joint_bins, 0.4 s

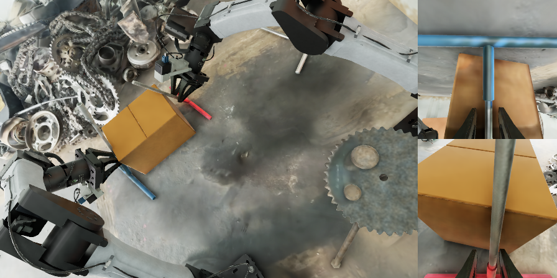R joints 28 151 130 -34 -56 -54, 460 96 73, -11 88 -46, 99 16 7, 27. L joints 18 126 104 -73 41 -84, 422 335 90, 15 -64 -75, 97 24 -1, 28. Camera -83 84 703, 51 3 -86, -55 -75 -35

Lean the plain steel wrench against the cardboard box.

124 124 125 121 125 121 128 133 130 136 118 128 134 128
